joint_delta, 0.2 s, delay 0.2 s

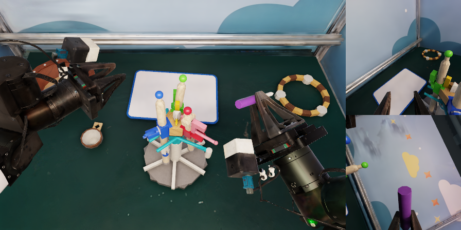R joints 46 39 31 25 19 -77, 243 -135 373, 87 42 26, -8 -39 92, 12. L joints -15 68 52 7 32 11, 355 123 319, 68 -72 -14, -73 -67 -11, 34. Camera 4 10 703, 54 -1 -84, -1 -100 1

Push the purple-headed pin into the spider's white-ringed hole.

R453575478698477376488 L437596713289514471499
